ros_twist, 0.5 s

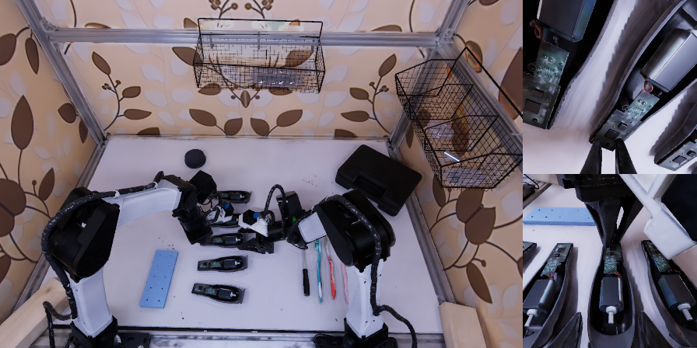R 291 -10 28, -1 91 -42, 100 0 -2, 47. L 290 109 27, -1 -12 -99, -86 -50 7, 9. Camera -146 -72 862, 64 1 -77, 1 -100 0

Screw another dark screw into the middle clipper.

right_twist: {linear: {x: 0.000, y: 0.000, z: 0.000}, angular: {x: 0.00, y: 0.00, z: -0.01}}
right_gripper: {position: 0.060}
left_twist: {linear: {x: -0.006, y: 0.008, z: 0.042}, angular: {x: 0.02, y: 0.07, z: 0.63}}
left_gripper: {position: 0.013}
